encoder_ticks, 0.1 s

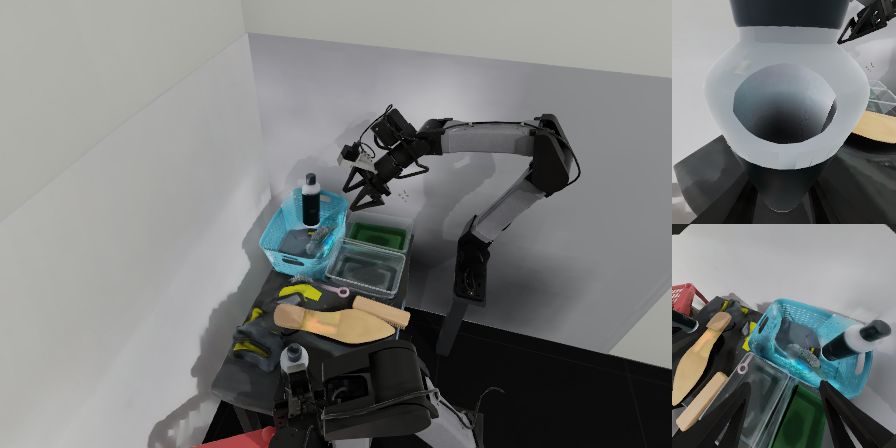R joints -13 68 54 -34 -31 -26, 332 -221 195, 66 38 -64, 46 -89 -6, 75. L joints 19 120 28 71 78 23, 337 188 56, 50 -86 -9, -86 -50 -2, 46. Camera 156 517 821, 20 -70 -69, -96 -28 0
1905,2822,2660,1664,1696,1747,75,2269,3413,2362,2854,2933,2306,46

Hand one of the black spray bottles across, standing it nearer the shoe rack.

1862,2830,2596,1734,1800,1860,76,2278,3422,2336,2840,2943,2311,3
